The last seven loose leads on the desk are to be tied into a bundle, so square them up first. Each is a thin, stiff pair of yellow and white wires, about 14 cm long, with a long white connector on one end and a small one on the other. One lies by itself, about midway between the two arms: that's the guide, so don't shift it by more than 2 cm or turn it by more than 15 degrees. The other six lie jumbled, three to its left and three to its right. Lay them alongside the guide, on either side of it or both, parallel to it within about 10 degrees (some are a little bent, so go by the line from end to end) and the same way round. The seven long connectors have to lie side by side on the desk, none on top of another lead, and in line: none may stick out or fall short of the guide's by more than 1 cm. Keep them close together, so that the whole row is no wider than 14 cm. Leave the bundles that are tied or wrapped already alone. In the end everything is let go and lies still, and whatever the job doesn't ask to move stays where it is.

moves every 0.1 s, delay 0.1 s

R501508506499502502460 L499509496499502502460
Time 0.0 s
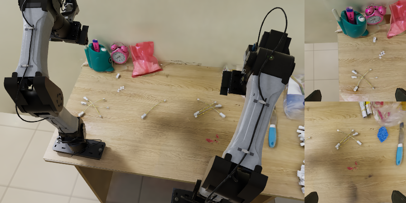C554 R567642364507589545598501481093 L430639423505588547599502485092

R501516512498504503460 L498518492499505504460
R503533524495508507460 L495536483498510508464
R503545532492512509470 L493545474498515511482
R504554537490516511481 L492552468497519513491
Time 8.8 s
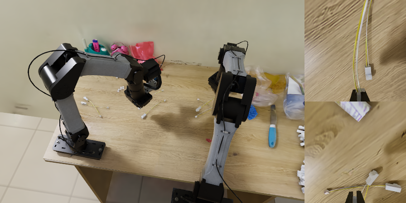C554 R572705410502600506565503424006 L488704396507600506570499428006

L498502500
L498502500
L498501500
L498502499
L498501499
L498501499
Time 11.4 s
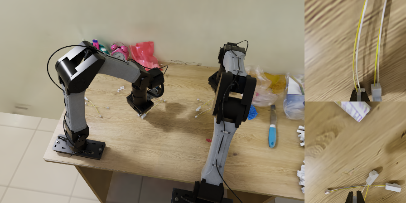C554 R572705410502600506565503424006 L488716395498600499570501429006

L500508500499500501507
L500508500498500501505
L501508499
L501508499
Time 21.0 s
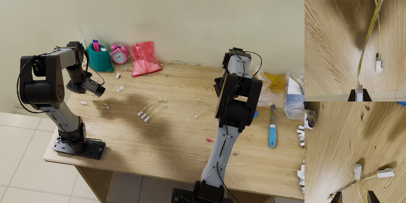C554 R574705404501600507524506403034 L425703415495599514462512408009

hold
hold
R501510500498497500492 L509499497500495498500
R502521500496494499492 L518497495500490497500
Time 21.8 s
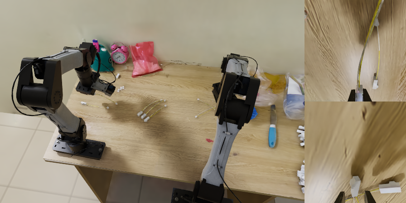C554 R574716403498600499529499404026 L440702411498599514480513403009

R502513500 L562498484497451489500
R502512500499500499500 L564498485497449489500
R502513498498500499500 L565500486496447490500
R501515496497500499500 L567501488495445490500
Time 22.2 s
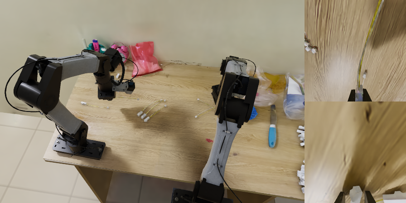C554 R574717404498600499529499404026 L462703402502600509527508404009

R501519495496500500500 L565502491495445491500
R500522494495500500500 L563503493496446491500
R500522493495500500480 L551502496497455493500
R500522492494500500480 L540501497497463494500
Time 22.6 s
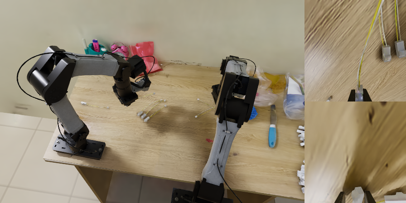C554 R574718405498600501530501404013 L479705398503600506567502426009

R500520488493500500492 L526499502499475496500
R500517489494500499500 L518498505500485497500
R501506492497500499500 L513497506501492497500
R502494494500500498500 L512497506501496497500
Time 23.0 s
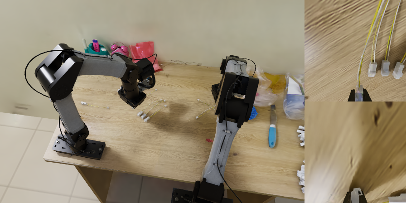C554 R574718405498600500530501404011 L481705397504600505578500437009

R502485494501500497490 L512497506501499498500
R502475494503501497490 L512497506
R502464495505501496490 L509498505
R502454496507501495490 L505499502
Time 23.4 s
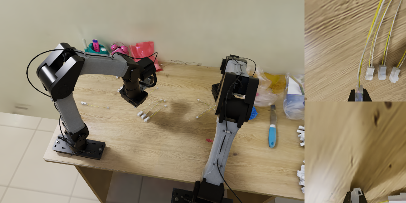C554 R574715405499600502530502405011 L484705399505600506579500438009

R502463496506501496490 L503499501
R502476495504501497490 L502500501
R501488494
R501492493
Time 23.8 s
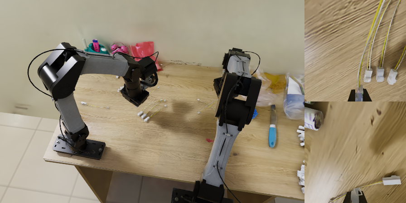C554 R575707406500600507530506405011 L484705399505600506579500438009

R501492493
R501492493
R501492494
R501493496
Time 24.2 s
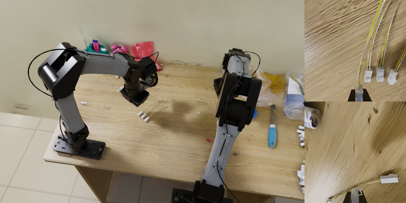C554 R575706405501600507530506405011 L484705399505600506579500438009

R501497498
hold
R500502499
R500502499
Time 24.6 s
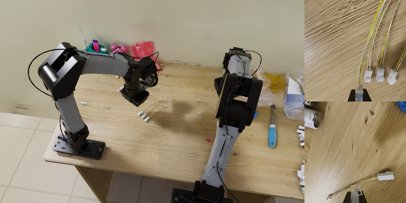C554 R575705404502600507530506405011 L484705399505600506579500438009

hold
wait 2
L500510500499500502500
L500520500497499504500
L498526499496500506500
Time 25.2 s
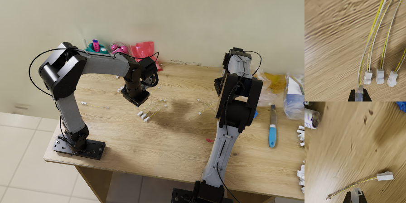C554 R575705404502600507530506405011 L485707399504600505579500438009

L496526498495500506500
L496522497496500505500
L496519497496500505500
R494495499499493499490 L496513497497500503500
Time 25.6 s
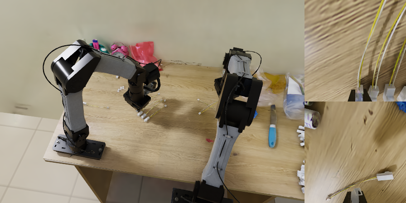C554 R575705404502600507529506405011 L485715399498600500579502438009

R488489497499487499490 L497509498
R476486496500472498490 L496507497498500502506
R466485495501459497490 L495507497498500502506
R457487495502449497490 L495505496
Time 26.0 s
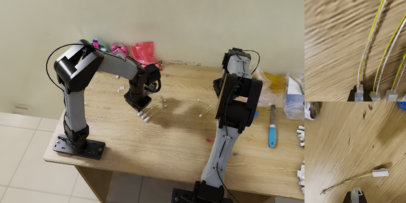C554 R571703401501600505545504411010 L485716400498600500579501438014

R455490494501444497490 L495503496499500502500
R456493495501443496490 L496493497501500499500
R456495496502441496490 L497484498502500497500
R456495496502441496490 L498474498504499495500
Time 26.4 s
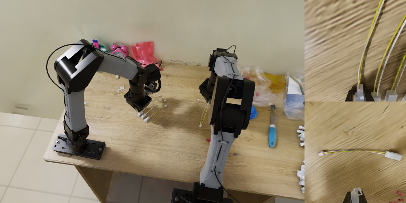C554 R557702397501600505585502447010 L486715400499600501579501438014

R457495494502440496490 L498467499506499493500
R457495495502440497490 L489465501505506495500
R457496494502439497490 L479466502504512498500
R456497495502439497490 L461473507505525500520
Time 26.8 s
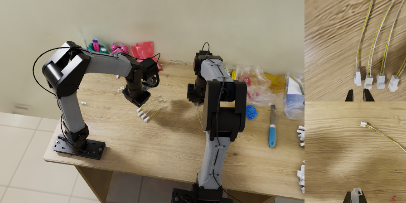C554 R544701393500600505600500501010 L484705399504600505576500435014

R455497494502439497490 L448479515507535500520
R454497494503439497490 L436488513508542503509
R455497494503439497490 L431497507508547507500
R455497493503439497490 L430501503508549509500
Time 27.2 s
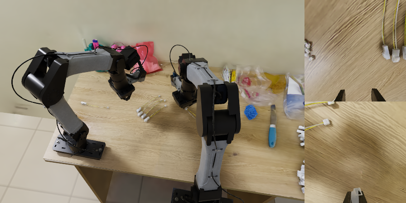C554 R532701390500600506583497556010 L466698406507599512554507416034

R455498493503439497490 L430502502508549511500
R454498493503438497490 L430504500507547512500
R455498493503438497490 L430506498506546514500
R455498492503439497490 L433507496505543515500
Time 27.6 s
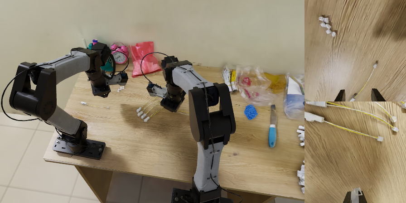C554 R519701387500600506537494593010 L443698409504598519518518403034

R454499492504439497490 L437507495504541515500
R456499492504441498490 L451508493502535513500
R458500492503444498490 L464509492499529511500
R467502494502455498490 L481514490496521507500
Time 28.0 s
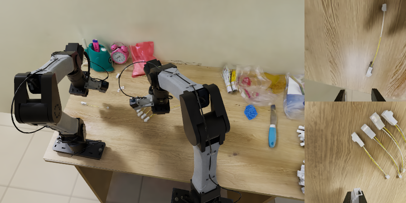C554 R507701384499600508481492598010 L426698410498597523485523404034

R472503497501464499490 L491518490493513504500
R481511501499476499490 L496520488491507502500
R486518503497485499490 L496517488492503501500
R488519504497491500490 L496512489495501500500
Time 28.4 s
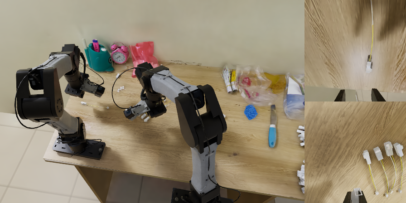C554 R503703383499600507456494590010 L425701410498598519474518405034

R489515505498493501490 L497509490497501500500
R489508505499495501490 L497508490
R489506504499495501490 L498508489497500500500
R489505504500496502490 L498508489497500500500
